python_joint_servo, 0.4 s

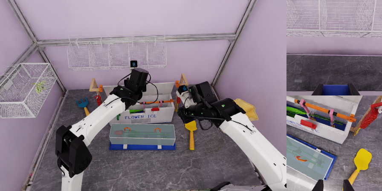R joints 21 77 81 -58 0 -1, 320 -185 252, 54 21 -81, 37 -93 0, 29. L joints -38 117 115 -28 -35 -19, 508 25 294, 91 1 -42, 1 -100 1, 34. Camera -62 11 809, 67 -3 -74, -5 -100 -1
right.servo_j([0.366, 1.347, 1.408, -1.017, -0.005, -0.019])
right.gripper.move(0.029)
left.servo_j([-0.666, 2.038, 2.005, -0.488, -0.608, -0.324])
left.gripper.move(0.034)

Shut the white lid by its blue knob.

right.gripper.move(0.030)
left.servo_j([-0.750, 1.860, 1.699, -0.466, -0.666, -0.429])
left.gripper.move(0.000)
